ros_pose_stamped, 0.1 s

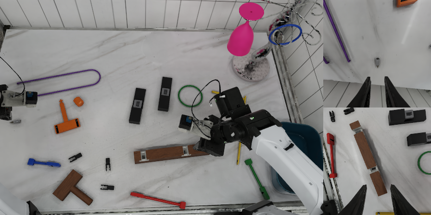R 235 -154 112, 12 42 -90, 96 -28 -1, 48. L 344 438 73, 0 0 -100, -98 -17 0, 27. Camera 0 11 849, 42 -7 -90, -3 -100 6
right_pose: {position: {x: 0.2355, y: -0.1544, z: 0.1116}, orientation: {x: -0.782, y: -0.582, z: -0.177, w: 0.138}}
right_gripper: {position: 0.0478}
left_pose: {position: {x: 0.3437, y: 0.4377, z: 0.0732}, orientation: {x: -0.766, y: 0.643, z: -0.001, w: 0.002}}
left_gripper: {position: 0.0271}

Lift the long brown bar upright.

right_pose: {position: {x: 0.2300, y: -0.1367, z: 0.1000}, orientation: {x: -0.724, y: -0.643, z: -0.185, w: 0.170}}
right_gripper: {position: 0.0473}
left_pose: {position: {x: 0.3434, y: 0.4377, z: 0.0732}, orientation: {x: -0.766, y: 0.643, z: 0.000, w: 0.001}}
left_gripper: {position: 0.0276}
